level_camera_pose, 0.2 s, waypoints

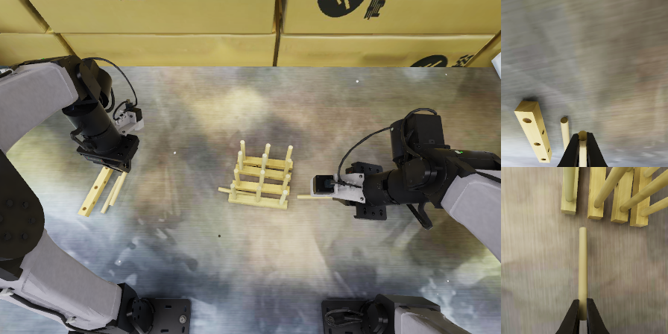R 184 511 156, -38 91 17, 5 -16 99, 8. L -294 529 230, -4 99 -17, 98 0 -20, 8. Camera 572, 0 92 40, 100 0 0
R546628289462591517505484599008 L427632308496599483598500480008

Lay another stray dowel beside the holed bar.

R546628288462591516505485599000 L422639305493598481596501472000
